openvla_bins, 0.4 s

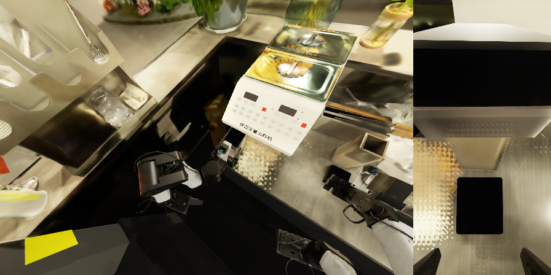R 551 205 544, 43 3 90, 78 48 -39, 94. L 129 43 661, 59 -71 38, 80 45 -40, 74. Camera 734, -16 -45 -88

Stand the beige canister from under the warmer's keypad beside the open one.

104 118 135 143 109 104 255 124 120 107 135 130 127 87
